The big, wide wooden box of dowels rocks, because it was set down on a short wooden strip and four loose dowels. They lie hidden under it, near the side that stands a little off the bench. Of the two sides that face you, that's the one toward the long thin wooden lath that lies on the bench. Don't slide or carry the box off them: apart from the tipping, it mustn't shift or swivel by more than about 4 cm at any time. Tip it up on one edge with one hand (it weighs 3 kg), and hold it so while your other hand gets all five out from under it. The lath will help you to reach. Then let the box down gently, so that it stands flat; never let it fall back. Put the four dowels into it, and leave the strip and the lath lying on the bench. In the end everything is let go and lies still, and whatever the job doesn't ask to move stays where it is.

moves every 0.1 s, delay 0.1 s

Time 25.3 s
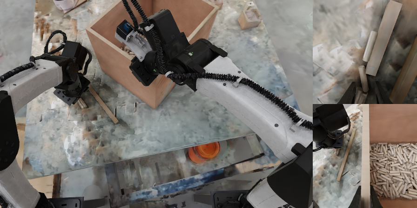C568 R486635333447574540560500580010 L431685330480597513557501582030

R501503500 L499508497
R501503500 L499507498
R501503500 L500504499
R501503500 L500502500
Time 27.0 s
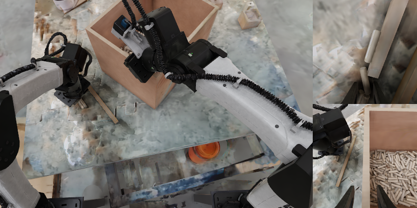C568 R483630335442568545559498580034 L431687330480597513557501582022

R519476490490504493500 L497501500500499500490
R528478485486506490500 L498501499499500500493
R556501476479514486506 L498501500499500500488
R580521472473522484506 L499500500499500500491
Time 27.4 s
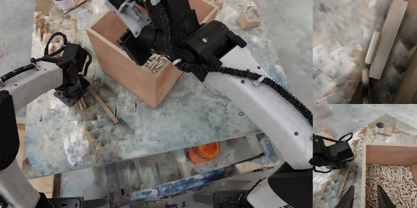C568 R481608336437558551560495580036 L430687330480597513557501582009

R601537467469529483508 L499486500502504500493
R614542468469535483505 L499471500504508501493
R616546467468538484507 L501446502508515502493
R614548465468538484505 L503419505514521503493
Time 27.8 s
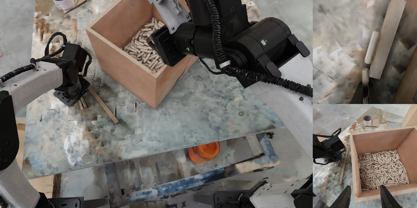C568 R504602331448563558575501566045 L430686330480597514560501580008

R611549464467538485507 L510400509518527504493
R610549462466538486505 L516394509520532505493
R601547461467535487509 L523399511520535507493
R592547459467532488507 L529402513520537508493
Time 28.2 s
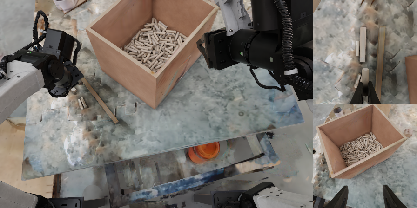C568 R533601328470570565592505538055 L432662333484593534577490563008

R576546459468526490500 L533403514521538508493
R564545459469522491500 L534402514522538507493
R548542462471517493500 L541404514523539506493
R537539463473514494500 L549405515523539505493
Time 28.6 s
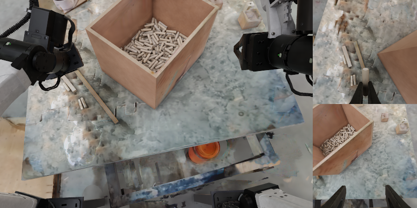C568 R553602325486576564599505516060 L440639339492584554594488532009

R527536466475511494500 L563416519523539505493
R521534467477509495500 L573427522523538504493
R518533469477508495500 L582451527519533504493
R518532469478508495500 L587470533517529503493
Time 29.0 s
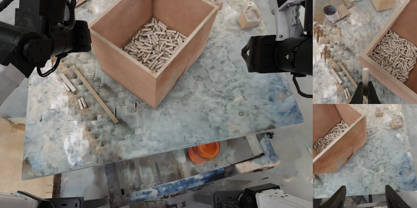C568 R557604324489578562599504512060 L456619346510572569599491496009

R518533470478508495500 L589479535516525501493
R518532470478508496500 L589477535517523499493
R515531471479507496500 L588470536519521497493
R511529473480504496500 L588465536520520496493
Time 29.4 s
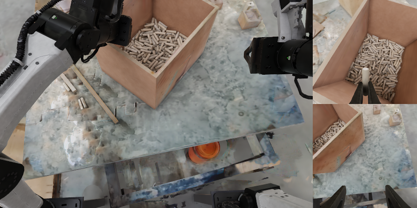C568 R559605322492580560600504508060 L482623357522569569596497472009

R507526476482502497500 L584471534519519496493
R505523479484501497500 L579480532517518496493
R504519482487500498500 L561501527513514497493
R503514484490500498500 L546518524510510497493
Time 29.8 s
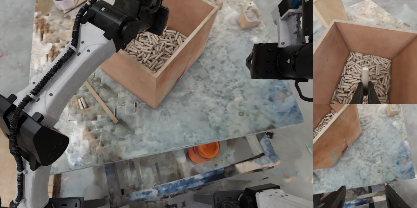C568 R561609319495585553600503504060 L505624369533561572590502457009

R502509487493499499500 L531528515505507499493
R501506491495499499500 L525530511502506499493
R500503495 L519535504497505501493
R499502498 L516540499494505502493
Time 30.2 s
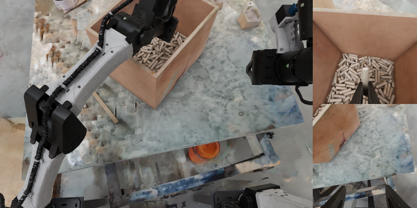C568 R561611316497588547600502504060 L511640375533564570588505453009

L514543496492504504493
L512543494490504505493
R499499502 L511538493490504504493
L511530493491504503493
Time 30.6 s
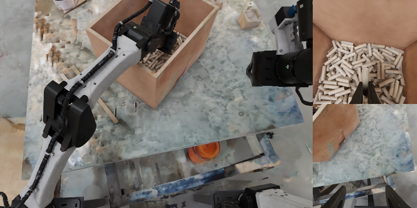C568 R561612315497589546600502504060 L511660375528574561588506452009

L510520492493504502493
R499498501 L510513494494503501493
R499498501 L510505494496503500493
R499498501 L511500495497503499493
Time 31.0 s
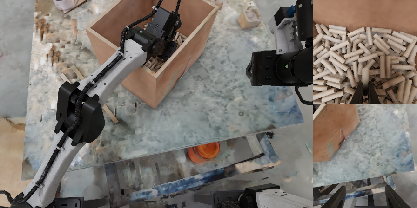C568 R561612316497589545600502504060 L511671374524581554587507452009

R499498501 L510495494498503499493
R499498500 L511491495500503498493
R499498501 L510489495500503497493
R499498501 L510488495500503497493
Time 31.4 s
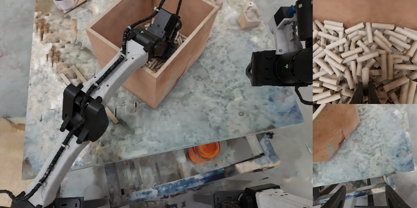C568 R561612316497589545600501504060 L511674374523582552587507451009

L510488495500503497493
L511488495501503497493
L511488497501503497493
L509489498502502497493
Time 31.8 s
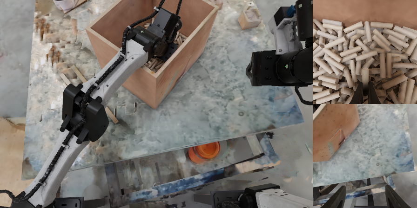C568 R561612316497589545600501504060 L511674373523583551587506451009

L508490499502502498493
L505495499
L503493501
L501494502
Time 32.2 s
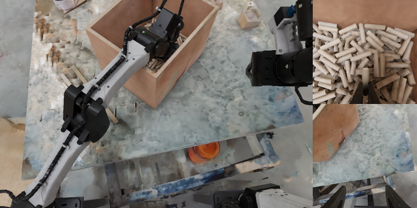C568 R561612316497589545600501504060 L513673372525583550586505449009

L500494503
L500494503
L500494503
L500494503
L500494503
L500494502
L500495502
L500495502
L499496501
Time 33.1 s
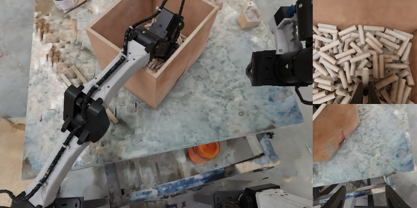C568 R561612316497589545600501504060 L514672372526582551586505449008

L499496500
L499496501
L499496501
L499496500
L498501499
L497504498
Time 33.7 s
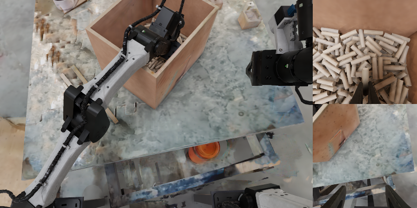C568 R561612316497589546600501504060 L514670373527581552586505449008

L497504498
L498504498
L498501499
L499498500
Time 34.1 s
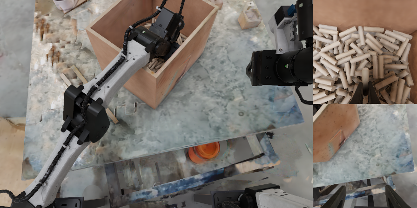C568 R561612316497589546600501504060 L514672372526582551586505449008

L499498500
L500497500
L500497500
L500496500500500499517
L500496500500500499517
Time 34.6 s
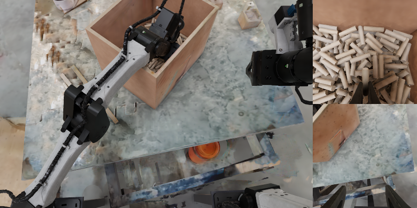C568 R561612316497589546600501504060 L514672372526582551586505449010

L501487500502500498513
L501478500503500498500
L502465502507500495500
L504455505510500493500
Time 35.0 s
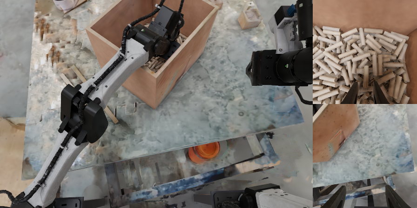C568 R561612316497589546600501504060 L514668372527581552586505449024

L505441506515500490500
L508428511520500487500
L508424511521500486500
L509420513523500486500
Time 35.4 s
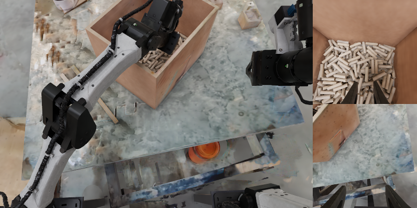C568 R561612316497589546600501504060 L513650371533572561586504449024

L504423505518500489500
L498426497514500492500
L481438483507501496500
L465445472503502499500
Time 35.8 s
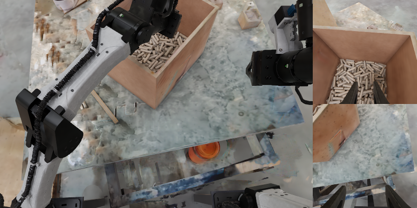C568 R561612316497589546600501504060 L513626371541557572586502449024

L445465462498503503500
L431484461494505505500
L424502463491505507500
L426512464490507508500
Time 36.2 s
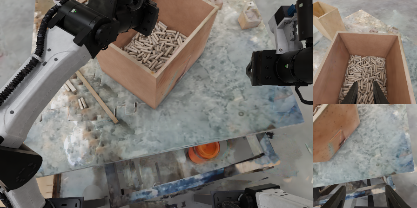C568 R561612316497589546600501504060 L495609358541556572585504448024

L432518460488509509500
L435519457488511509500
L437530457486513510506
L439542456484515511506
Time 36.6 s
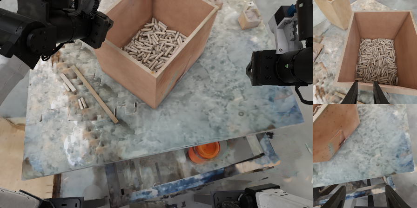C568 R561612316497589546600501504060 L469609346538564566583507445025

L449563460480517513510
L458578463477519514507
L468588467476520514512
L472591470476520514509
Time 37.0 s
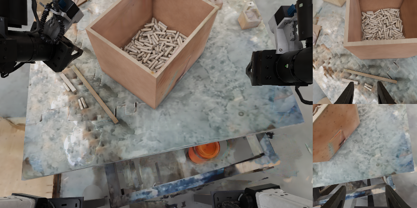C568 R561612316497589546600501504060 L449624335534579551576509436037

L474592473477519514517
L473594476477518514513
L476594480478515513507
L478590484481513512500
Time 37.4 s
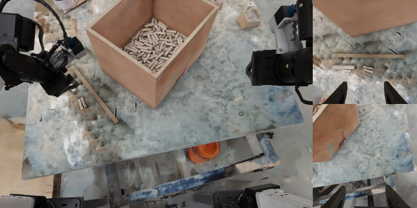C568 R561612316497589546600501504060 L440648326529591530563505423056

L485575492487510509500
L489563498491507507500
L492548501493504505500
L493539501494502504500
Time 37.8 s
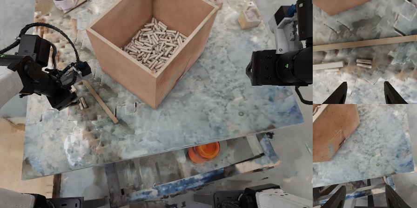C568 R561612316497589546600501504060 L437667322523596517555502416056

L495530499494501502500
L496526497493500502500
L496524495493500501500
L496523494492500501500
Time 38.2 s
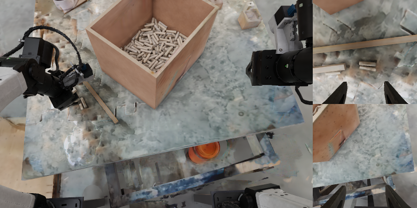C568 R561612316497589546600501504060 L436670324522596519554505416056

L496523493491500501500
L496523492491500501500
L496520493492499501500
L497512494495499501500
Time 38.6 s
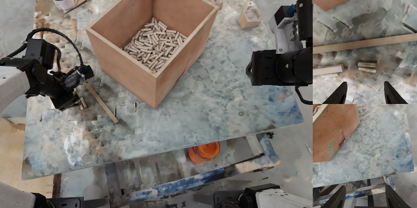C568 R561612316497589546600501504060 L436673323521596515553502415056

L498506496497500500500
L499503496
L500502497
L501501498
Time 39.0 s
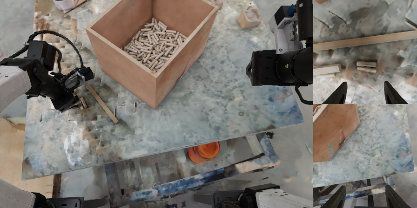C568 R561612316497589546600501504060 L435675323521597513554500416056

L501501498
L501501498
L501501499
hold
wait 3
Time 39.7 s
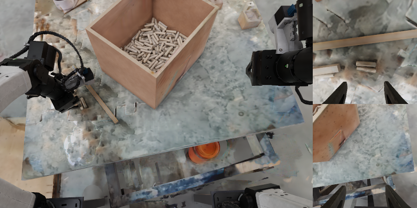C568 R561612316497589546600501504060 L435676323521597513553500415056

hold
L501509499500506500500
L501520498500513500500
L501528498500514500500
L501531500501513499500
L501522505503508498500
